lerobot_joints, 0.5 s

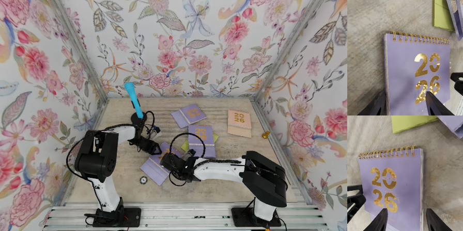R joints 65 109 64 -19 22 106, 232 56 37, 50 22 -84, -57 -64 -51, 52. L joints -8 109 62 -39 38 24, 310 151 28, -4 -61 -79, -55 -65 53, 54. Camera -61 60 798, 64 0 -77, 0 -100 0
{"right_j1.pos": 65.5, "right_j2.pos": 109.2, "right_j3.pos": 64.0, "right_j4.pos": -18.7, "right_j5.pos": 21.8, "right_j6.pos": 105.7, "right_grip.pos": 56, "left_j1.pos": -8.4, "left_j2.pos": 109.1, "left_j3.pos": 61.6, "left_j4.pos": -38.9, "left_j5.pos": 37.8, "left_j6.pos": 23.8, "left_grip.pos": 59}

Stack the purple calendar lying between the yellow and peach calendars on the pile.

{"right_j1.pos": 65.1, "right_j2.pos": 110.4, "right_j3.pos": 64.1, "right_j4.pos": -17.6, "right_j5.pos": 20.8, "right_j6.pos": 105.2, "right_grip.pos": 55, "left_j1.pos": -8.0, "left_j2.pos": 108.3, "left_j3.pos": 60.3, "left_j4.pos": -37.6, "left_j5.pos": 37.6, "left_j6.pos": 23.2, "left_grip.pos": 58}
